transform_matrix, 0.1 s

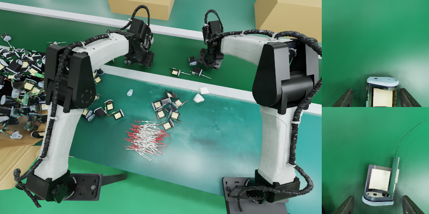R 552 -233 1, 43 -17 -89, -36 -93 1, 59. L 563 81 1, 43 -18 -88, -38 -92 0, 59. Camera 55 -5 557, 41 1 -91, 1 -100 -1
right matrix: 0.828 -0.357 0.432 0.552 -0.313 -0.934 -0.172 -0.233 0.465 0.008 -0.885 0.001; gripper: 0.059
left matrix: 0.816 -0.380 0.435 0.563 -0.334 -0.925 -0.181 0.081 0.471 0.003 -0.882 0.001; gripper: 0.059

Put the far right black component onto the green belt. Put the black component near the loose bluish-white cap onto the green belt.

right matrix: 0.828 -0.357 0.432 0.548 -0.313 -0.934 -0.173 -0.234 0.465 0.008 -0.885 0.033; gripper: 0.065
left matrix: 0.820 -0.381 0.428 0.559 -0.335 -0.925 -0.181 0.082 0.464 0.006 -0.886 0.034; gripper: 0.066
